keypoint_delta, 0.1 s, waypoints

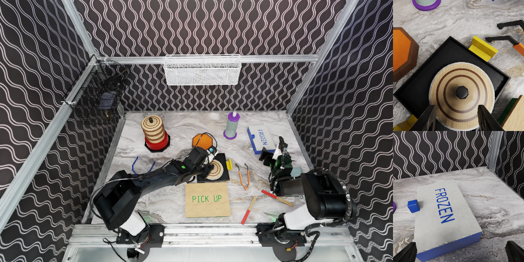R 393 788 491, 19 27 94, 97 6 -22, 92. L 50 783 407, 50 72 48, 69 1 -72, 46. Camera 879, -1 78 62, 100 1 0

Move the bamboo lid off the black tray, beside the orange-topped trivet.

R500500500 L506496501500495507506495500
